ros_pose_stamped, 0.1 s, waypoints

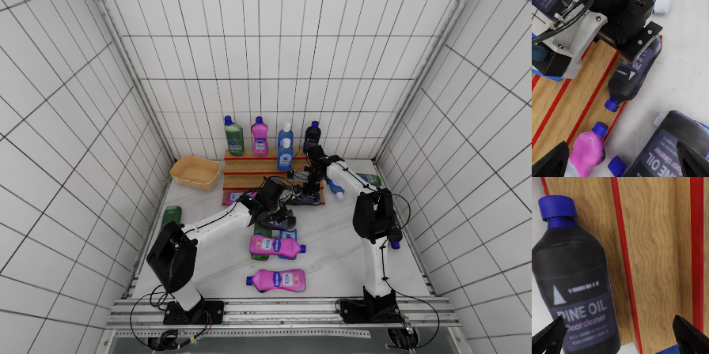R 488 -128 101, 30 22 -93, 95 -16 26, 92. L 352 -10 179, 61 -42 -67, -77 -50 -39, 90. Camera -120 54 889, 64 0 -76, 0 -100 -1
right_pose: {position: {x: 0.4880, y: -0.1285, z: 0.1006}, orientation: {x: 0.739, y: 0.647, z: 0.187, w: 0.015}}
right_gripper: {position: 0.0916}
left_pose: {position: {x: 0.3521, y: -0.0100, z: 0.1794}, orientation: {x: 0.765, y: -0.500, z: 0.406, w: 0.007}}
left_gripper: {position: 0.0904}

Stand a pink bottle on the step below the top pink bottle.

right_pose: {position: {x: 0.4692, y: -0.1248, z: 0.0980}, orientation: {x: 0.731, y: 0.667, z: 0.141, w: 0.033}}
right_gripper: {position: 0.0920}
left_pose: {position: {x: 0.2967, y: 0.0059, z: 0.1413}, orientation: {x: 0.762, y: -0.576, z: 0.298, w: 0.008}}
left_gripper: {position: 0.0916}
